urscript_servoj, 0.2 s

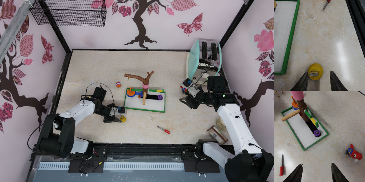R joints 1 62 50 -48 -31 -40, 258 -213 179, 43 51 -74, 76 -65 -1, 51. L joints -14 82 36 -37 45 77, 184 134 57, -7 -70 -71, -100 9 1, 38. Camera -120 42 918, 49 0 -87, 0 -100 0
servoj([0.0245, 1.0892, 0.8763, -0.8369, -0.5412, -0.7035]) # right
rq_move(116) # right
servoj([-0.2467, 1.4239, 0.6250, -0.6379, 0.7802, 1.3516]) # left
rq_move(150) # left

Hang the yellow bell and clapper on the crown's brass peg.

rq_move(114) # right
servoj([-0.2733, 1.4492, 0.6068, -0.5386, 0.7687, 1.2802]) # left
rq_move(149) # left
